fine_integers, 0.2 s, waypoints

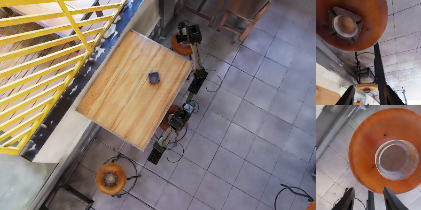R 330 -648 -172, 17 -16 -97, -73 -68 -2, 46. L -18 34 -88, 10 34 -94, -94 33 2, 46. Camera -44 398 1789, 12 -21 -97, -86 -50 0
32956,-64835,-17209,27913,-12226,3409,4649,-1834,3430,-8769,-16343,23205,3182,4640

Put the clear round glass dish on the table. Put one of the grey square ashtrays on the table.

33229,-66389,-18344,27446,-12698,3354,4615,-1119,511,-15727,-12377,24658,2655,4581
